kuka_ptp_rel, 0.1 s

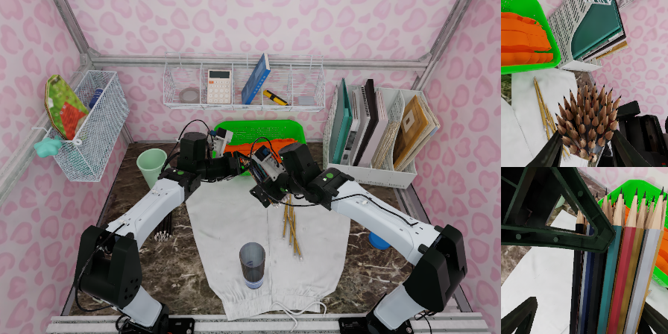R joints 39 92 83 -31 -6 -6, 347 6 234, 51 56 -66, 74 -67 1, 93. L joints -19 91 72 -6 44 -39, 391 46 264, 38 -87 -32, -38 -46 80, 48. Camera -128 40 876, 64 0 -77, 0 -100 -1

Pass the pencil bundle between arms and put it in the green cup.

R: PTP_REL {A1 -0.22, A2 -1.53, A3 0.04, A4 -1.60, A5 -0.12, A6 -0.13}
R: GRIP(93.4)
L: PTP_REL {A1 -0.01, A2 -0.07, A3 -0.12, A4 0.02, A5 0.03, A6 0.01}
L: GRIP(4.8)
